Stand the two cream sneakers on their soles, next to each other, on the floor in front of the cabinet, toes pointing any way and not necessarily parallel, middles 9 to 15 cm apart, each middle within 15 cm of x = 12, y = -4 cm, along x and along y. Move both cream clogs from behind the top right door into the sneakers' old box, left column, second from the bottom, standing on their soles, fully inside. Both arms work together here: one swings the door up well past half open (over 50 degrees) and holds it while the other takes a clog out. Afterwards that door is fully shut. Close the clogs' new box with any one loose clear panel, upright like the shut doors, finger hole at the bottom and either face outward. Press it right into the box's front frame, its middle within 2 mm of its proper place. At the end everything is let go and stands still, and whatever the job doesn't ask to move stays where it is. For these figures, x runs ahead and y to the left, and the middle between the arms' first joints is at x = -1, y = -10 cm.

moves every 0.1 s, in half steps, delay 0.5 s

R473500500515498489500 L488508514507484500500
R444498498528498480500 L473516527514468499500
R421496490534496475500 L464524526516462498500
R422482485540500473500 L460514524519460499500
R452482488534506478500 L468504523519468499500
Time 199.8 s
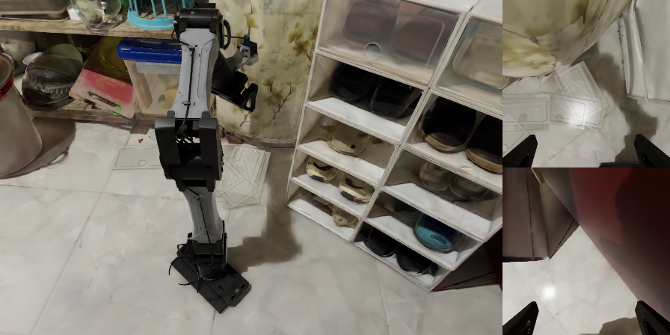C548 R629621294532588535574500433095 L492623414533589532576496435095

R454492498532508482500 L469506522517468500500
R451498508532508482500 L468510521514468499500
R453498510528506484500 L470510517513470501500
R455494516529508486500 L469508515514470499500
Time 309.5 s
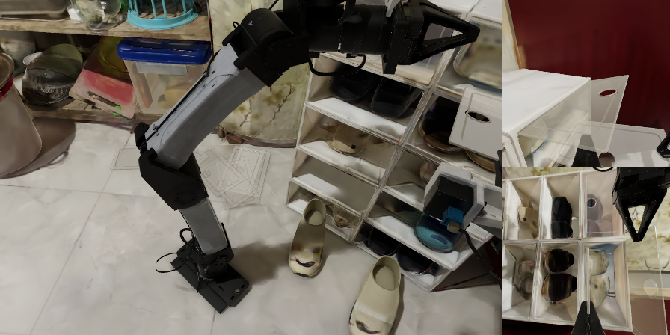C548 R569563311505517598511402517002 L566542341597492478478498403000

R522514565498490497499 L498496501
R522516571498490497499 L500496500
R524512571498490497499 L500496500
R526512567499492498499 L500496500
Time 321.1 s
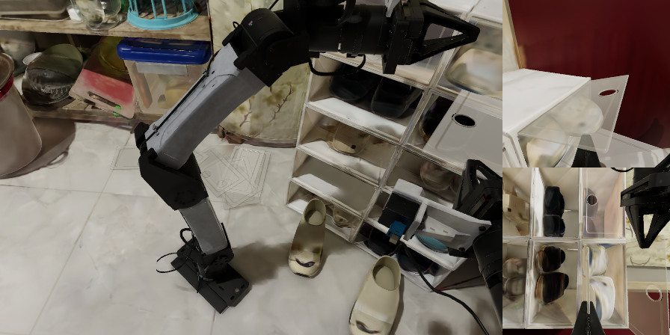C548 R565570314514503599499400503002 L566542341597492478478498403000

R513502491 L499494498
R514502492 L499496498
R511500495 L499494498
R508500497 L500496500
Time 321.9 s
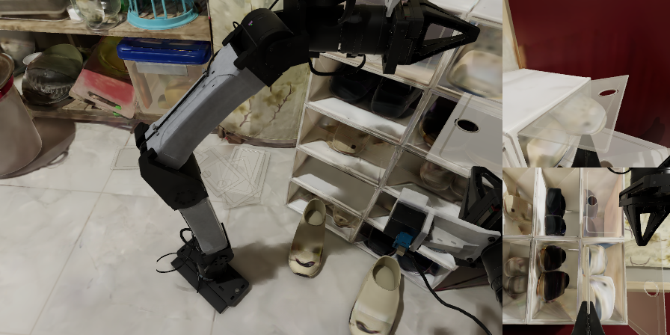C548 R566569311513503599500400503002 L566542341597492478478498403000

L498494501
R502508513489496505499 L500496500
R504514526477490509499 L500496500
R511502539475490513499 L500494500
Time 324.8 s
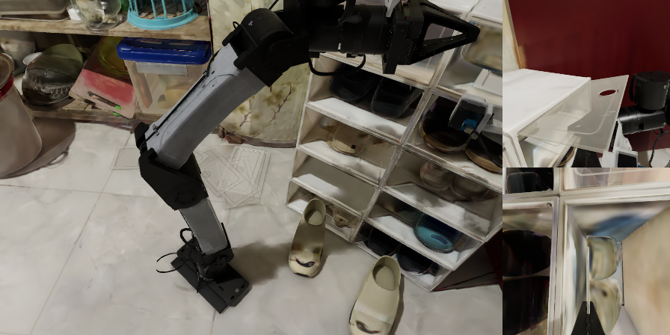C548 R593568345514516598509402515002 L566542341597492478478498403000

R471482457515500494499 L500496500
R470482455514500495499 L500496500
R470482455515500497499 L500496500
R471484457513502498499 L500496500
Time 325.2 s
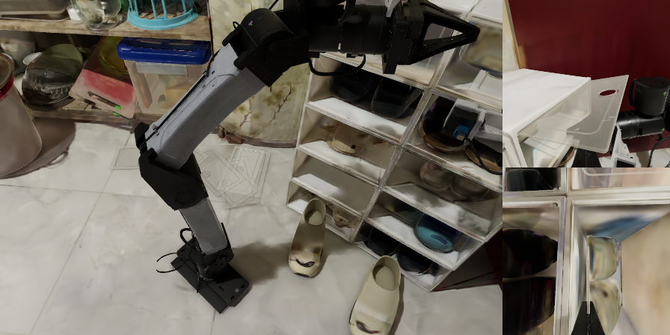C548 R592569346515513598506401513002 L566542341597492478478498403000

R472486454513502498499 L500496500
R472486454510502497499 L500496500
R472486454510502497499 L500496500
R473488456508502497499 L500496500
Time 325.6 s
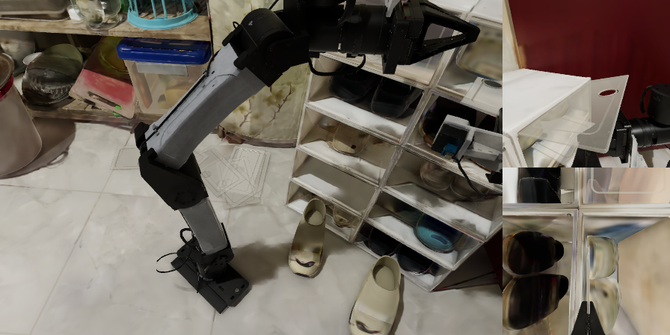C548 R588571340516510598503401510002 L566542341597492478478498403000

R474488457508502497499 L500496500
R476488460506502498499 L500494500
R482488468 L500494500
R484488475503500498499 L500494500
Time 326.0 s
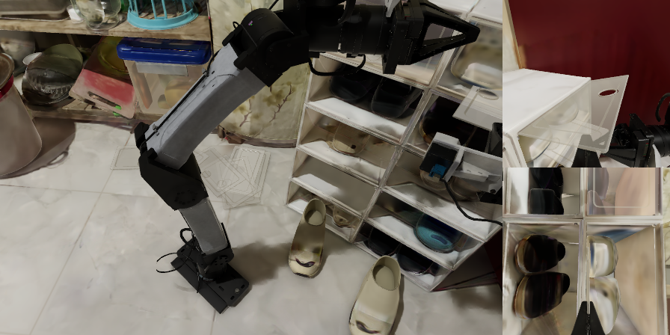C548 R583572333516507598502400507002 L566542341597492478478498403000

R486488481 L500496500
R484488482504496499499 L500494500
R484488482504496499499 L500494500
R483488483504494499499 L500496500
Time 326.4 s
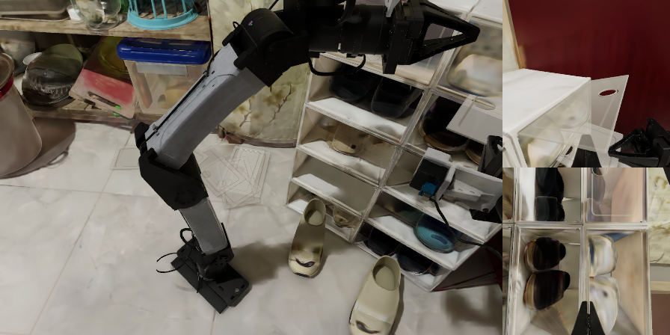C548 R578572327516506598501400506002 L566542341597492478478498403000

R481488484504494499499 L499494498
R483488487504494499499 L500494500
R487488489504494499499 L500496500
R490488493504494499499 L499496498
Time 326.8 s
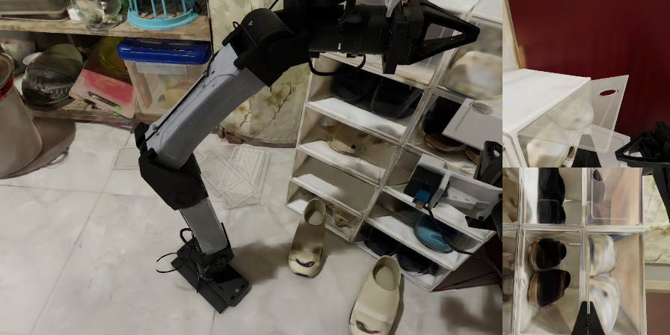C548 R576571324517506598501400505002 L566542341597492478478498403000

R491488494504494499499 L499496498
R489488495504494499499 L499494498
R489488495504494499499 L500496500
R492488496504496499499 L500496500
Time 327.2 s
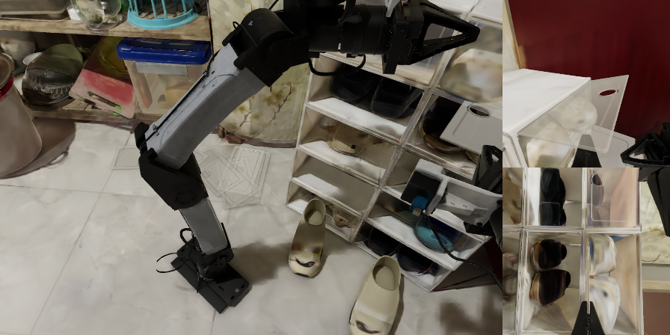C548 R575571322516505599501400505002 L566542341597492478478498403000

R495488496 L500496500
R496488498 L500494500
R497490500 L500494500
R499490498 L500496500
R499490498 L499494498
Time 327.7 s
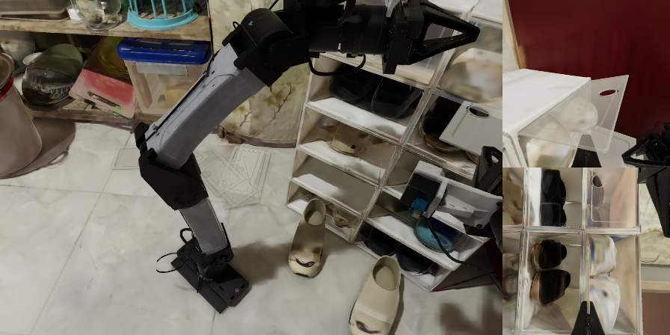C548 R574571322516505599500400505002 L566542341597492478478498403000

R497490500 L497494500
R497490500 L497494500
R500492500 L500496500
R500494500 L500496500
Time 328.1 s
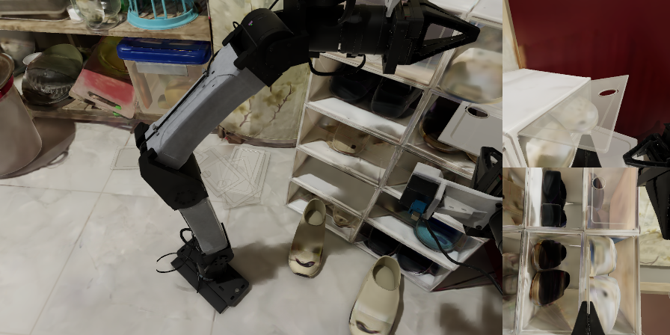C548 R574571322515505599499400505002 L566542341597492478478498403000

L498496501
L500496500
L500494500
L498496501
L498494501
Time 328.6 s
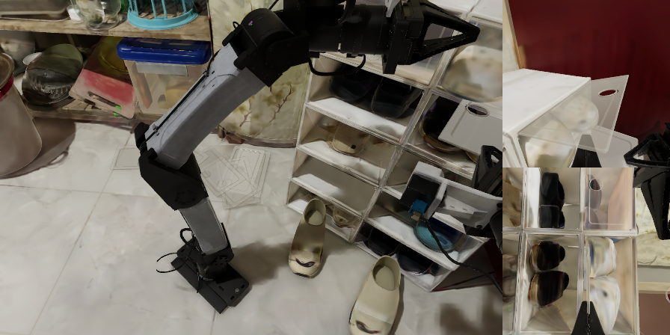C548 R573570321515504599500400504002 L566542341597492478478498403000

R498514487491500501499 L500494500
R494530475484502502499 L500496500
R493530470470502509499 L500496500
R502524472456502514499 L500494500
R514502482450506519499 L500496500
R518496494448510520499 L500496500
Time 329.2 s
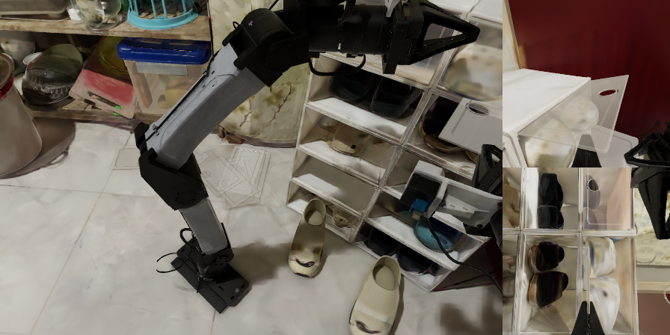C548 R573570321514504599500400504002 L566542341597492478478498403000

R510502490461512514499 L500496500
R504512482473516507499 L500494500
R496534464479516498499 L498494501
R491532457486516495499 L499494498
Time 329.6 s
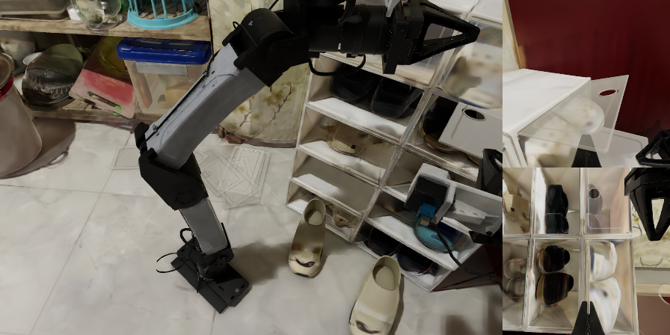C548 R571567317510511599507401511002 L566542341597492478478498403000

R491536457487518492499 L499494498
R493534456489520491499 L500494500
R493528453493516490499 L499496498
R490526455496514491499 L499496498
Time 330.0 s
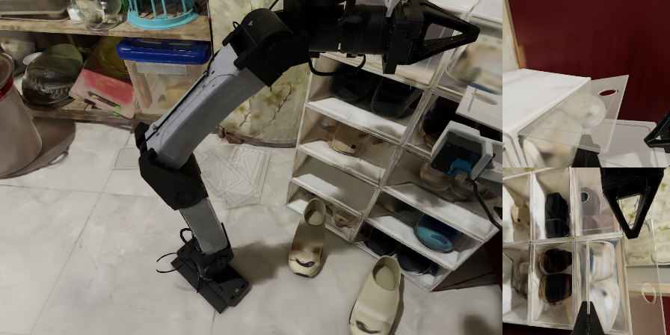C548 R569558316508521597519404519002 L566542341597492478478498403000

R493538453498508487499 L500496500
R499544451498502484499 L497494500
R510542459501502484499 L499494498
R515530467502504486499 L500496500
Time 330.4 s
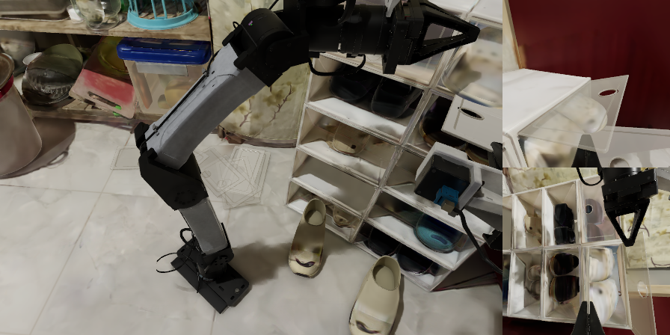C548 R562557308506522597520404520002 L566542341597492478478498403000

R508538477498504484499 L498494501
R498546487495504479499 L499496498
R493552493492504476499 L498494501
R496550495492504476499 L498496501
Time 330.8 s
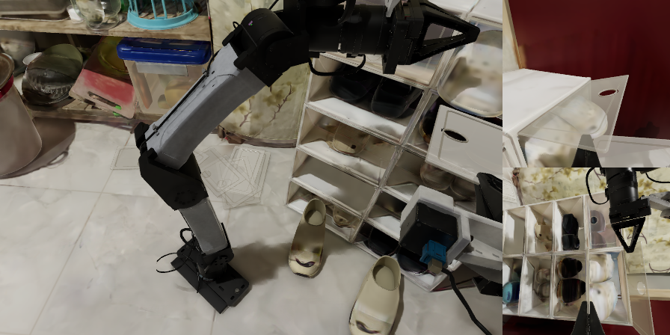C548 R557560299500520598519404519002 L566542341597492478478498403000

R498548494491504477499 L499496498
R500548493491504477499 L500496500
R499548491491504474499 L498496501
R499550496491506474499 L500496500
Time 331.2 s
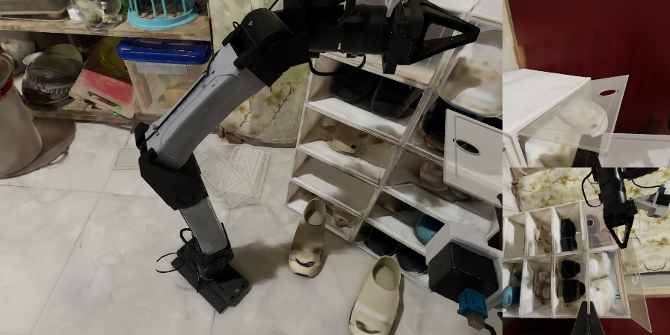C548 R558560293495515599520403516002 L566542341597492478478498403000

R501548502490508475499 L499494498
R504544505491510477499 L500496500
R502542506491510477499 L500496500
R502542506491510477499 L500496500
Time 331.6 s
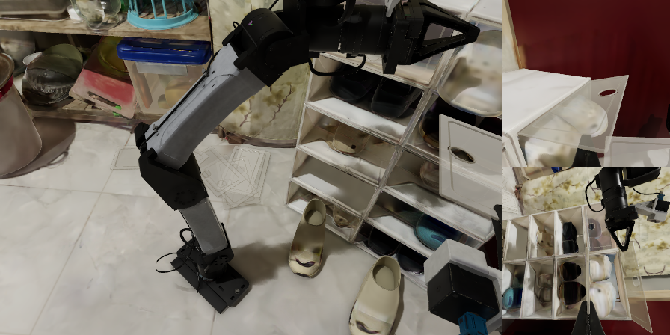C548 R557561291492515599519403516002 L566542341597492478478498403000

R502542506491510477499 L500496500
R500542507491508477499 L500496500
R501538504490504480499 L500496500
R501528502493502483499 L500496500
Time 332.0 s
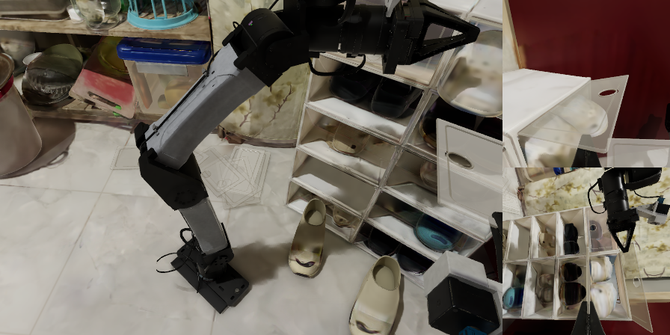C548 R556562290491515599518403516002 L566542341597492478478498403000

R507516500495502489499 L500496500
R507508500498502494499 L500496500
R504504499 L500496500
L500496500
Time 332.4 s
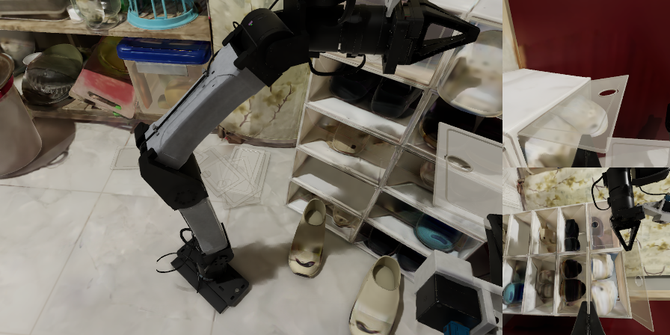C548 R556564291495516599514402517002 L566542341597492478478498403000

L500496500
L500496500
R473502514504490505499 L500496500
R448506530507480510499 L500494500
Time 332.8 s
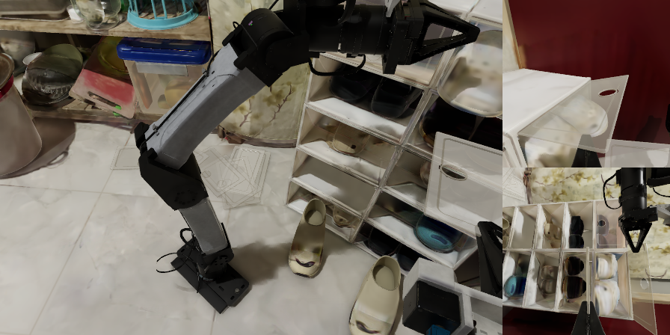C548 R556567291496519598509402519002 L566542341597492478478498403000

R425504539511470512499 L500494500
R417506545512468513499 L500496500
R417508545512468513499 L500494500
R431504538511472512499 L500494500
R434504538511472512499 L500494500
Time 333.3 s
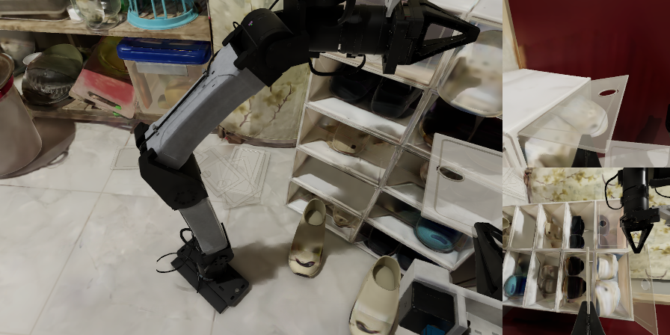C548 R555569292496519598508402520002 L566542341597492478478498403000

R432504539513472511499 L500496500
R435506537511476509499 L500494500
R430512540510474507499 L500494500
R426514544510474507499 L500496500
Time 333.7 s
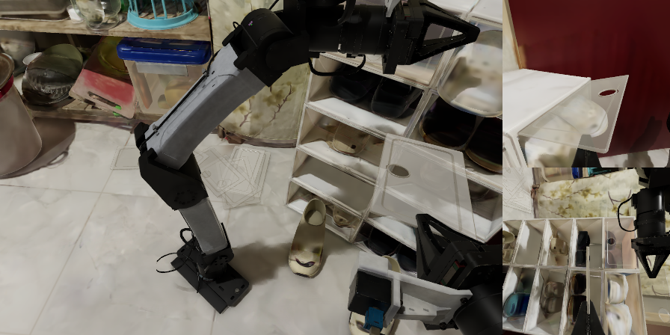C548 R546577300487519597506402520002 L566542341597492478478498403000

R433512541510476507499 L500494500
R430516540510474507499 L499494498
R429518542511474509499 L500494500
R437514538511476509499 L497494500
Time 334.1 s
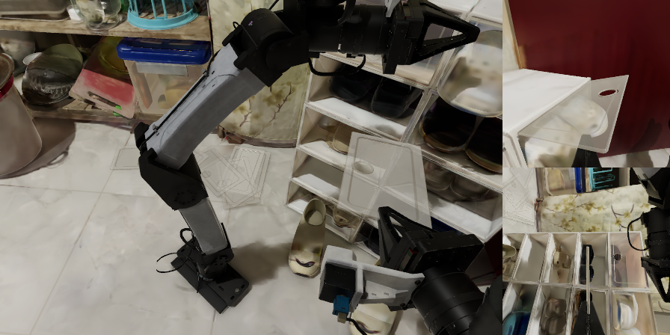C548 R539582306479518596505402519002 L566542341597492478478498403000

R436522541511476509499 L499494498
R438526540511474509499 L500496500
R442526539511474509499 L497494500
R443532541510474507499 L499494498
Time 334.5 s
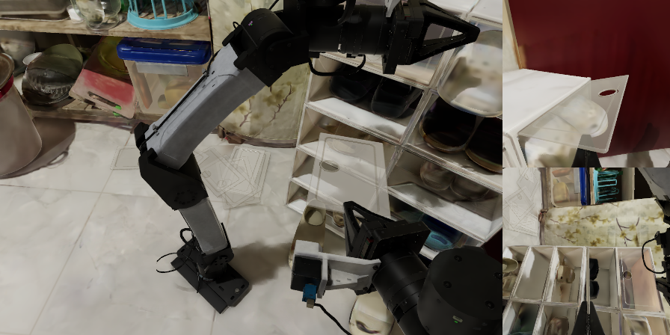C548 R531590313472518594503402520002 L566542341597492478478498403000

R444532538511474509499 L499496498
R444538538511476509499 L497494500
R454518526511480509499 L497496500
R457518526510480507499 L500496500
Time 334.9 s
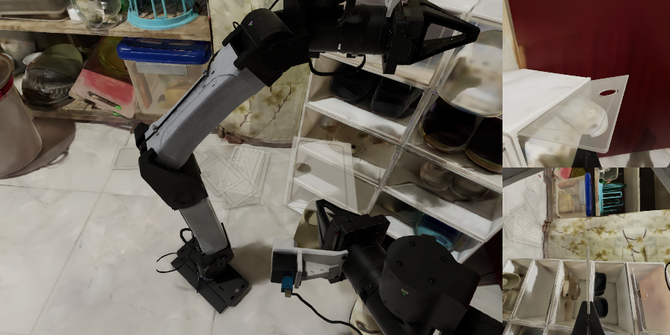C548 R524599320465518592502402520002 L566542341597492478478498403000

R457518529511480509499 L497496500
R455532537510478507499 L500496500
R461530528508482504499 L500496500
R463534527508482504499 L500496500
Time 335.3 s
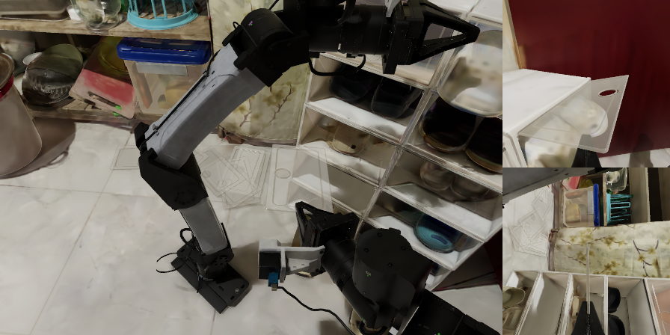C548 R518610326458519589501402521002 L566542341597492478478498403000

R463532527510482507499 L500496500
R461542535510482507499 L500496500
R469532525509484506499 L500496500
R472534520507486507499 L497496500
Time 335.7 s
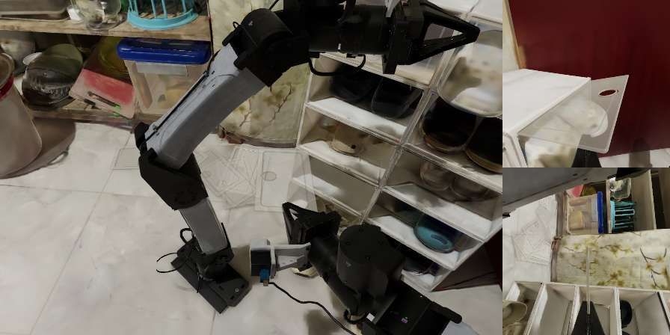C548 R514618332453519586500402521002 L566542341597492478478498403000

R476532515509488509499 L499494498
R477544519509490509499 L500496500
R480566517506492505499 L500496500
R484572512505492506499 L500496500
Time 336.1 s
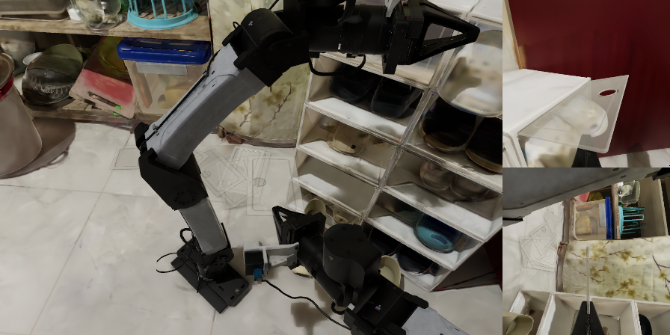C548 R510628336449520584499403523002 L566542341597492478478498403000

R487564509506494508499 L499496498
R489558508507494510499 L497494500
R486556508507494510499 L500496500
R487560507505494511499 L500496500
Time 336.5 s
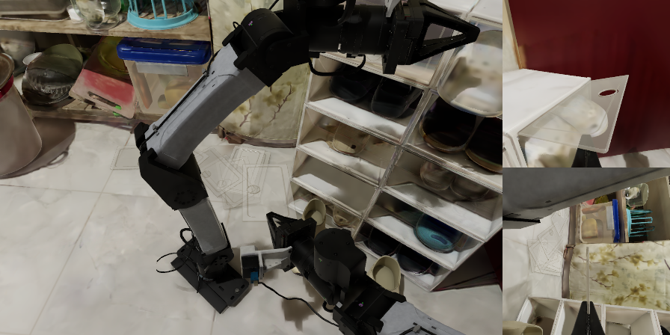C548 R508638339447520582499403523002 L566542341597492478478498403000

R487534507507494510499 L500496500
R488536504505494511499 L500496500
R489538505505494511499 L499496498
R489558505503494508499 L500496500
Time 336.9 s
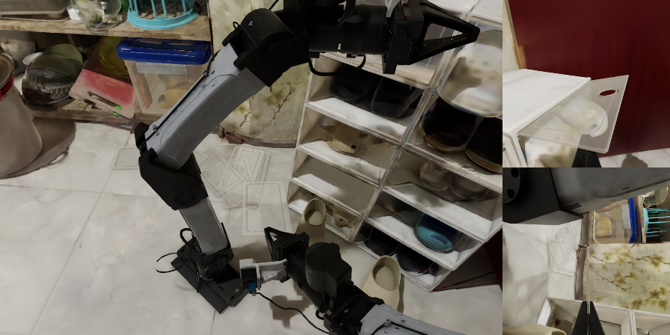C548 R508654340447524582497403526002 L566542341597492478478498403000

R491554501502494506499 L500496500
R493550500501494504499 L500496500
R493542500502494506499 L500496500
R493544500501494504514 L500496500
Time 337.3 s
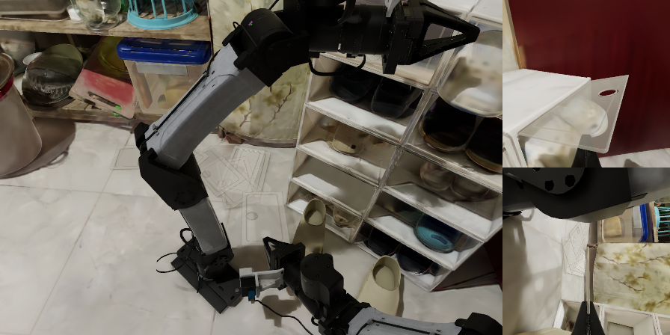C548 R507664341447524582497404527002 L566542341597492478478498403000

R496556498497496502506 L500496500
R502554496488500497511 L498496501
R505548494480504492505 L500496500
R507542493471510487509 L500496500
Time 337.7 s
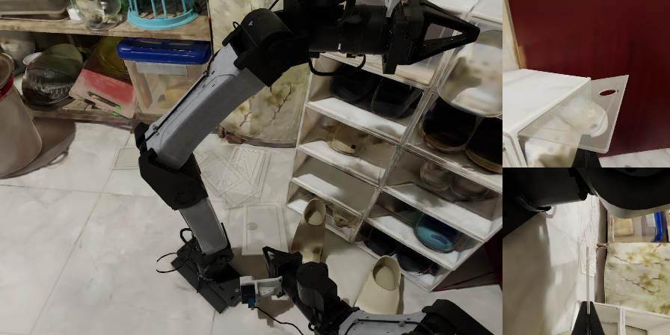C548 R508676341448527581496405530002 L566542341597492478478498403000

R506540491464514484500 L498496501
R502524496464516484506 L500496500
R496506495465516486500 L500496500
R489490498470514489505 L500496500
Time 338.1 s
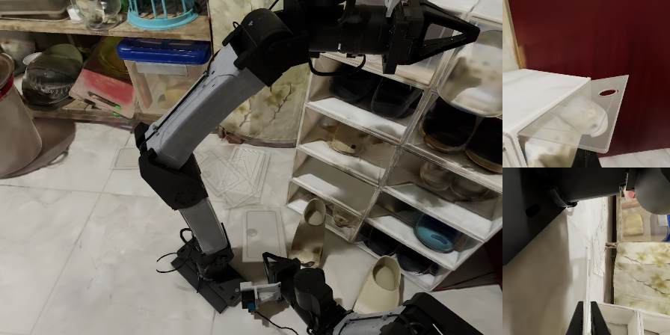C548 R508684340449531580495406533011 L566542341597492478478498403000

R489490498471514491500 L498494501
R492480486482508496500 L500496500
R496466474491504501500 L499494498
R498464467 L500496500
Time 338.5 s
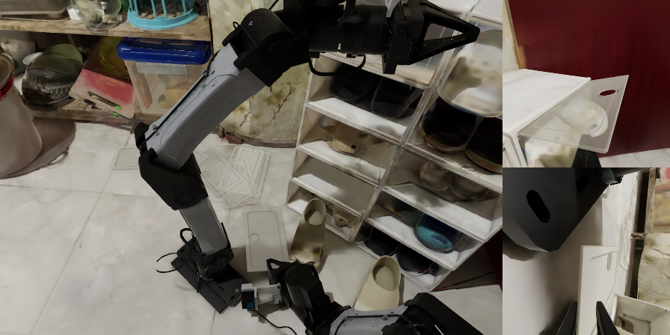C548 R511693339459550577489414550020 L566542341597492478478498403000

R498468470 L498496501
R497478475 L499496498
R498482477 L499496498
R496482478 L499496498
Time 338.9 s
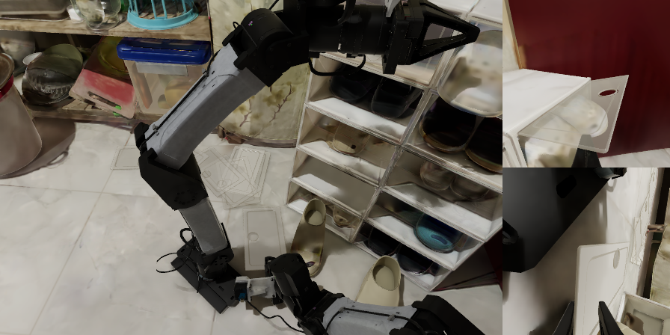C548 R510692339468560573489421560023 L566542341597492478478498403000

R495478479504494505500 L499496498
R493476483504494505500 L500496500
R490478490504496505500 L500496500
R485476496505496506500 L500496500
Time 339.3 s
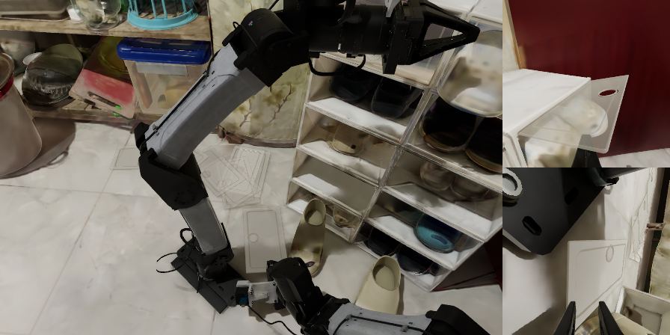C548 R512690335468561573490421561023 L566542341597492478478498403000

R484476499505496506500 L500496500
R484476499505494506500 L500496500
R484476499503496508500 L500496500
R486476498503496508500 L497494500
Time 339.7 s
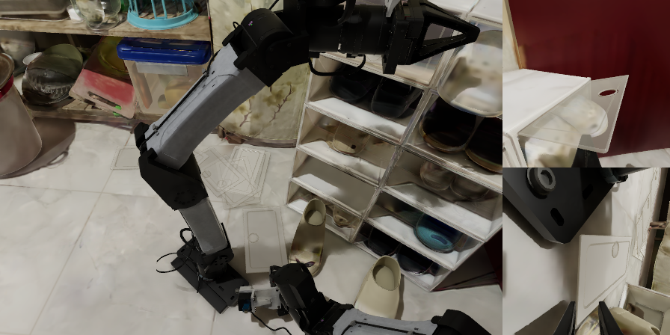C548 R513690333469562572489422562023 L566542341597492478478498403000

R489482498502496506500 L500496500
R492492499 L500496500
R496500498 L500496500
R499504498 L500496500
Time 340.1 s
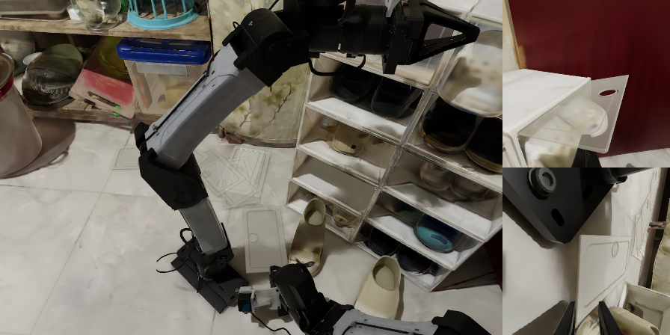C548 R513690333469561573489422561023 L566542341597492478478498403000

R499504498 L500496500
R500504500 L500496500
R502504499 L500496500
L500496500
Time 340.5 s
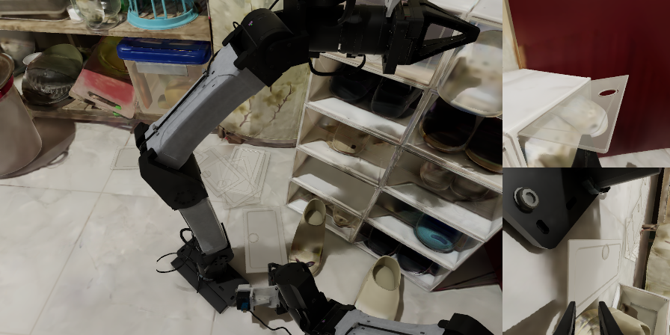C548 R512687333467559573491420560023 L566542341597492478478498403000

R502504499 L498496501
R503504500 L500496500
R502504499 L500496500
L500496500
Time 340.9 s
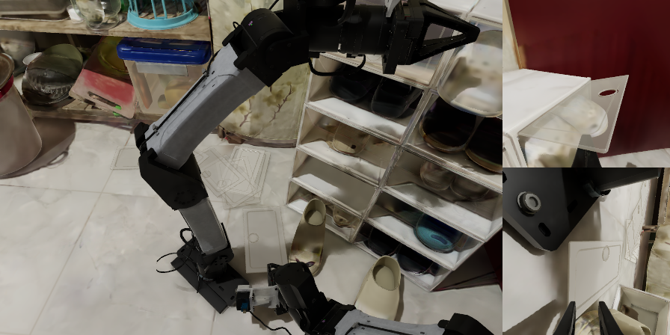C548 R511687332466559573491421560023 L566542341597492478478498403000

R518472484499502498500 L500496500
R535442467497506500500 L500496500
R536428471499514513505 L500496500
R524426485504524526505 L499496498
R518462497503530532508 L499494498
R519496499499534533506 L500496500
R520502500500536534508 L500496500
R516492505504538536505 L500494500
R515486507505538538508 L500496500
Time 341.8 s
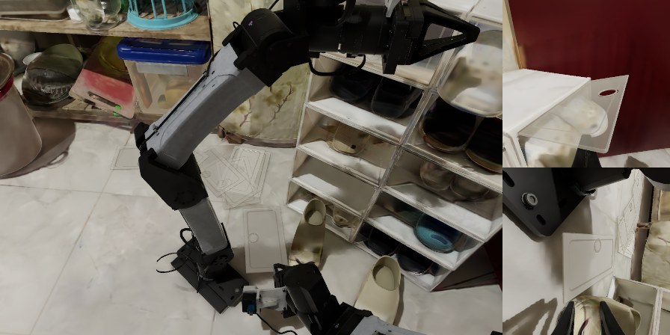C548 R515678329465557574496420560027 L566542341597492478478498403000

R516488508505538538505 L500496500
R520490508505538538508 L500494500
R520494508504538539505 L500496500
R521496505503538538508 L499494498
